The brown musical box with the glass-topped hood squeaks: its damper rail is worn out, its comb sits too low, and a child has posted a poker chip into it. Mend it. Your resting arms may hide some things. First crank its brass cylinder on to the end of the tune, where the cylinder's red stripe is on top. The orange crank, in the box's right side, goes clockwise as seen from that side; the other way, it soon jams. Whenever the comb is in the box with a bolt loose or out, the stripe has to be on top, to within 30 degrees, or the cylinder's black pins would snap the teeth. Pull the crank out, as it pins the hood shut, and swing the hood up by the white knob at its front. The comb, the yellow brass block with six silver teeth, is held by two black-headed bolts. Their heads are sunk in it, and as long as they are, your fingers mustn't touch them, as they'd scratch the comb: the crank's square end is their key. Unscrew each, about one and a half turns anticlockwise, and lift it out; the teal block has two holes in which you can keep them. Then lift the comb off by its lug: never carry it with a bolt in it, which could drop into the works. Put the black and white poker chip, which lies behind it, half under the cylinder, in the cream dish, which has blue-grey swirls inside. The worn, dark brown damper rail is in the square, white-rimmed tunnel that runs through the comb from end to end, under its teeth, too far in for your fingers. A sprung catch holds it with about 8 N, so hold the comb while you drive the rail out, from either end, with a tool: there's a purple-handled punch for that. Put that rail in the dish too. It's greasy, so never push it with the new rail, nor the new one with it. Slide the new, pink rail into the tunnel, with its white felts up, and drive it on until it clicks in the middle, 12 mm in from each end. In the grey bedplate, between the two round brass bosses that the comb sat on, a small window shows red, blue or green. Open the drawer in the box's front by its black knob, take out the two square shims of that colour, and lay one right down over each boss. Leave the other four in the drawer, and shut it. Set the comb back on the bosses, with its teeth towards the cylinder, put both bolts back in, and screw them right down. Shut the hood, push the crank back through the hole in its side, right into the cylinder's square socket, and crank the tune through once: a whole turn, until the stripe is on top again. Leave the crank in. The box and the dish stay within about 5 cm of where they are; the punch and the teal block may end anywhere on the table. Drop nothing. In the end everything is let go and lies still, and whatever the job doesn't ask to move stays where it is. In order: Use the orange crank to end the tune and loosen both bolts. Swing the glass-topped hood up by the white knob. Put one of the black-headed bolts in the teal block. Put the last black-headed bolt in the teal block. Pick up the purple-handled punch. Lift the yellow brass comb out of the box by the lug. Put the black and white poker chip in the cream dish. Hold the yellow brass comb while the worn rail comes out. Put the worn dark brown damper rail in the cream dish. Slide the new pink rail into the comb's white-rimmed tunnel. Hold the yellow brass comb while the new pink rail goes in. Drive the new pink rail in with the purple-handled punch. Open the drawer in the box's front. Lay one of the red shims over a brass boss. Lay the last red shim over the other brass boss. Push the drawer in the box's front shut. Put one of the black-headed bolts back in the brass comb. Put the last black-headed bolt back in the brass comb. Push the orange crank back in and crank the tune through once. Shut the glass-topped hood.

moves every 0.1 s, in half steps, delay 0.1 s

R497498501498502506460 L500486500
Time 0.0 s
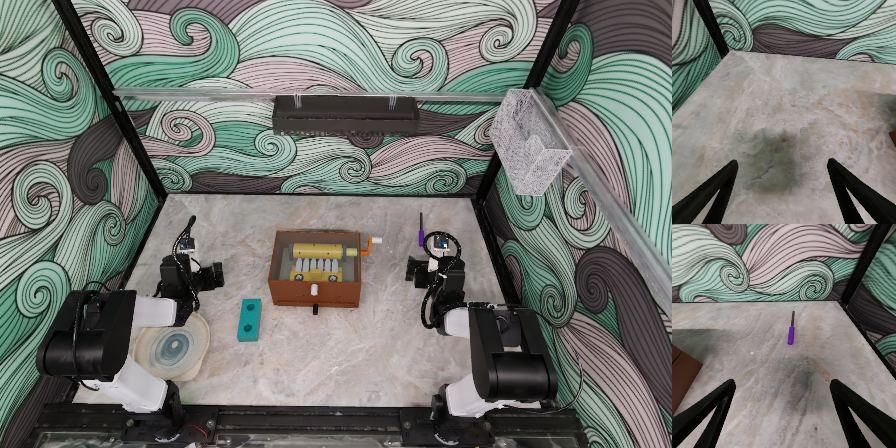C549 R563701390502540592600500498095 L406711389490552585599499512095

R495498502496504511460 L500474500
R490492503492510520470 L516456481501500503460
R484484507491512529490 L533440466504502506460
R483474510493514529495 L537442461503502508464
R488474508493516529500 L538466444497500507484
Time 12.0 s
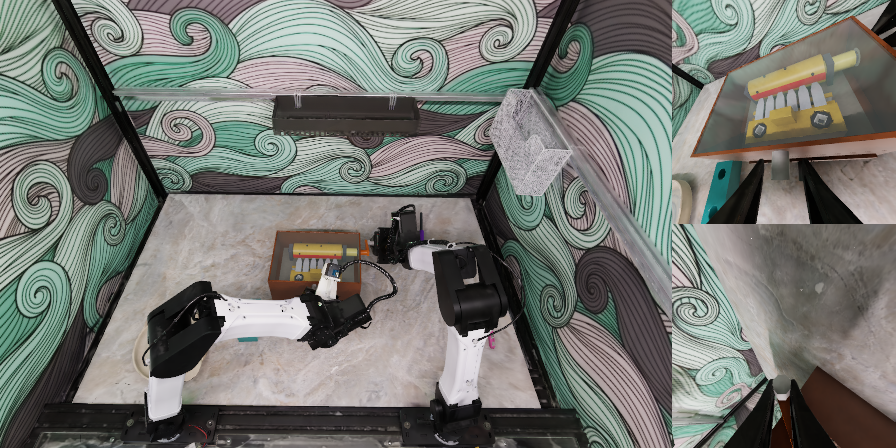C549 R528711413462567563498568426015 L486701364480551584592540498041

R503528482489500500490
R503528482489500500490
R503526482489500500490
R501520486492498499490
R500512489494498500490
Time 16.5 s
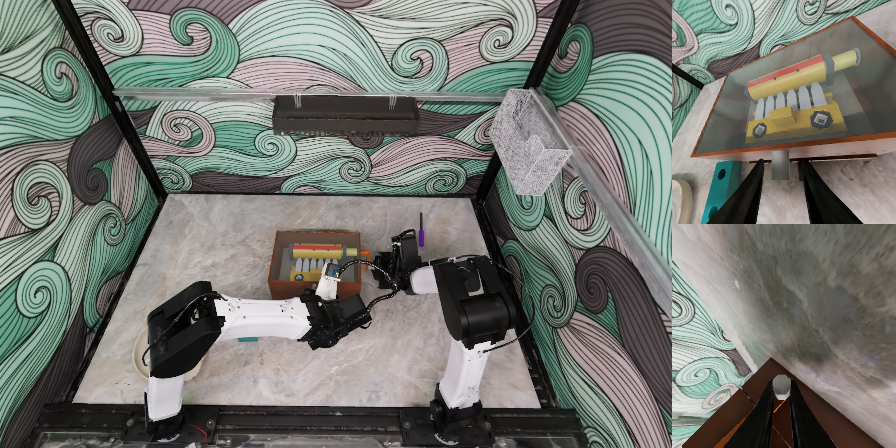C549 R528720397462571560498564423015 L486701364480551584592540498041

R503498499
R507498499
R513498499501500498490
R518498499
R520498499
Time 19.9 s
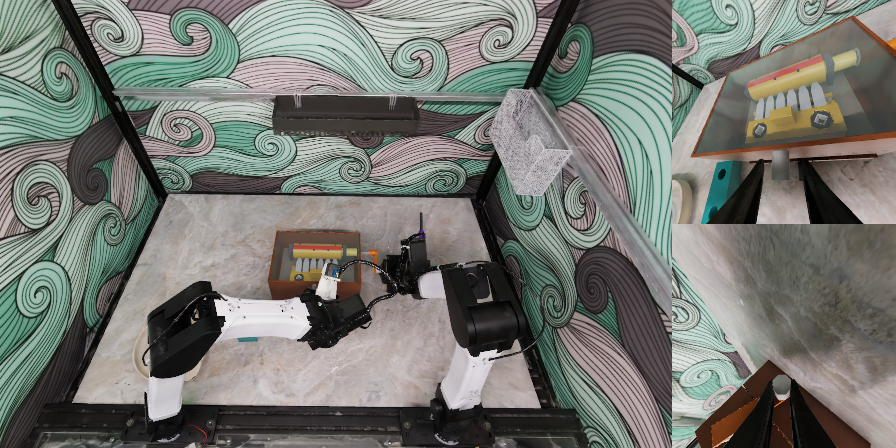C549 R534718393464571561498565424015 L486701364480551584592540498041

R499462454
R500458452
R499448459
R501442466
R500438478
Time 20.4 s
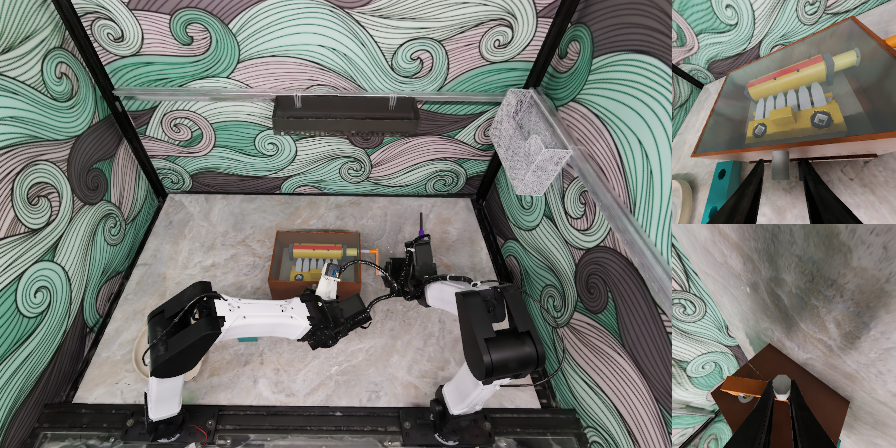C549 R534710386464571561499565424015 L486701364480551584592540498041

R500434489
R499434502
R501436509
R502436522
R502434533
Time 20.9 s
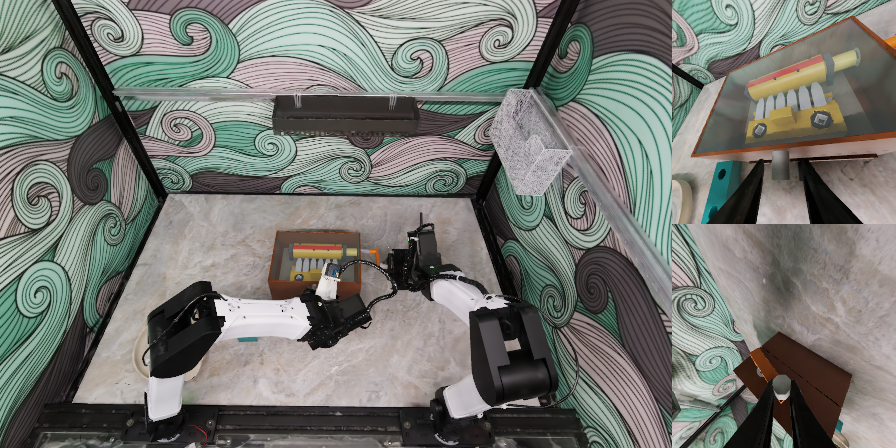C549 R534698387464572560498563423015 L486701364480551584592540498041

R501436546
R503458546
R505488536493502497490
R503496531492500499490
R504500523493500497490
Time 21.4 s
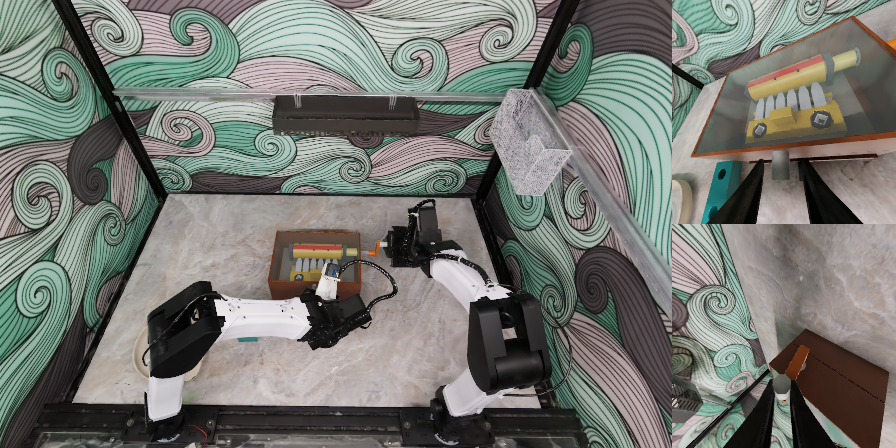C549 R534689397465569563497566425015 L486701364480551584592540498041

R505502519494498498490
R512502509
R517504500
R523504496
R521502496
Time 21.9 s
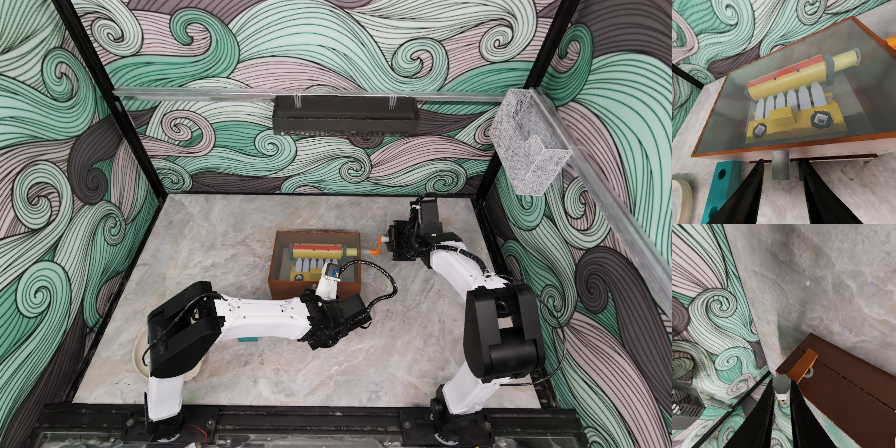C549 R537689400465570562497566425015 L486701364480551584592540498041

R524502494
R526502493
R538490491504498491490
R548480489509498484490
R538464485521496474490
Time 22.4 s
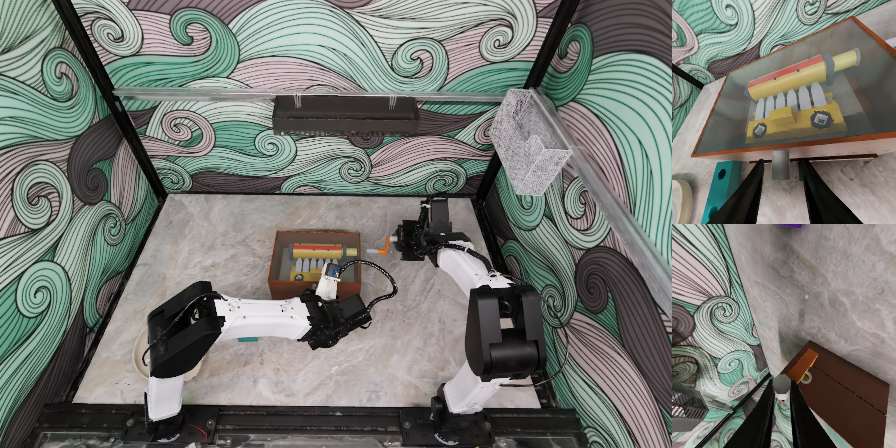C549 R543689400467570563498567425015 L486701364480551584592540498041

R527450481529496466490
R514446480537494461490
R511442489542494459490
R505446493544492460490
R504446495545490458490
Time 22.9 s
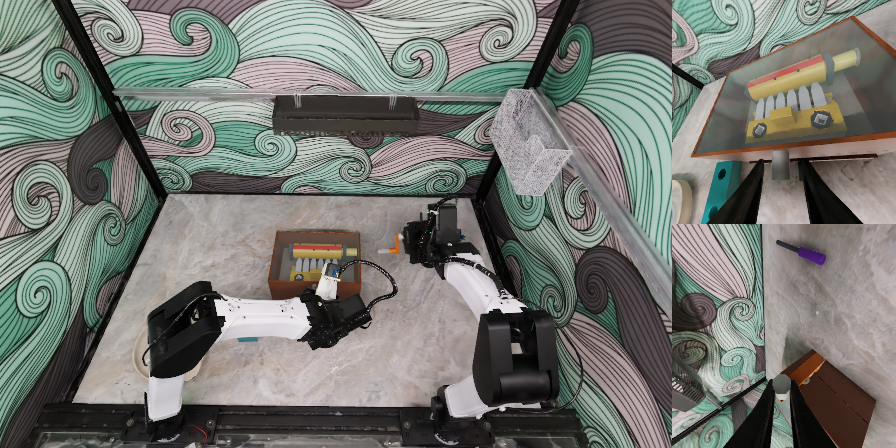C549 R545681396476562575515578440015 L486701364480551584592540498041

R501446496547488458490
R500446496547486458490
R496446494546482460490
R494448493546480460490
R488448491546478460490
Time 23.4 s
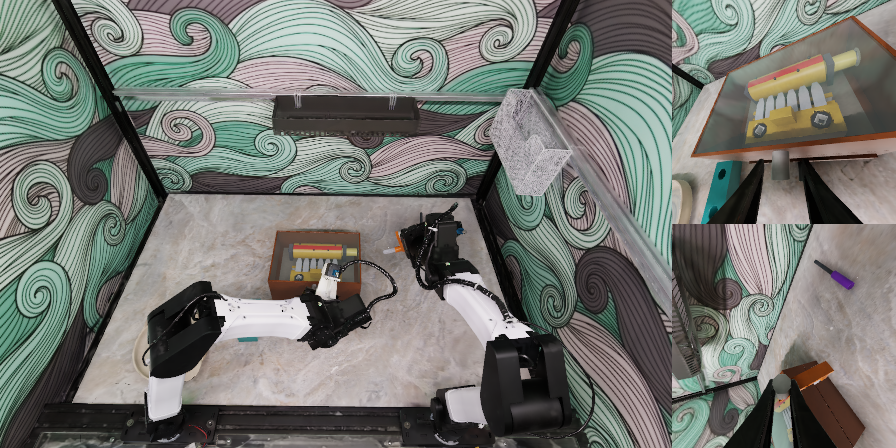C549 R544676394480548585539584462015 L486701364480551584592540498041

R486450488546474460490
R482452486543472461490
R478452485543470461490
R473454481542468461490
R470456477540466460490
